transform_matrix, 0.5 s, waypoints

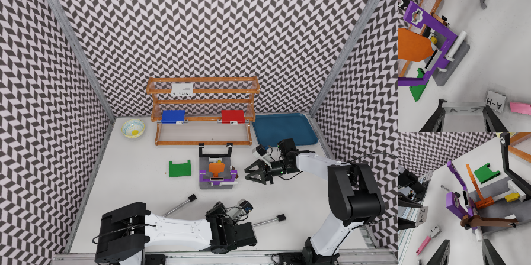R 301 -121 110, -1 94 -34, 90 -15 -42, 40. L 165 -7 93, 75 -11 -65, -59 -57 -58, 47. Camera -104 64 875, 64 1 -77, -1 -100 -2
right matrix: 0.441 0.897 -0.007 0.301 0.312 -0.146 0.939 -0.121 0.841 -0.417 -0.344 0.110; gripper: 0.040
left matrix: 0.304 -0.585 0.752 0.165 -0.815 -0.569 -0.114 -0.007 0.494 -0.578 -0.649 0.093; gripper: 0.047

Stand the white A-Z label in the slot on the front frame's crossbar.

right matrix: 0.443 0.897 -0.008 0.301 0.311 -0.145 0.939 -0.121 0.841 -0.418 -0.343 0.110
left matrix: 0.358 -0.294 0.886 0.208 -0.423 -0.897 -0.127 -0.011 0.832 -0.329 -0.446 0.127; gripper: 0.002
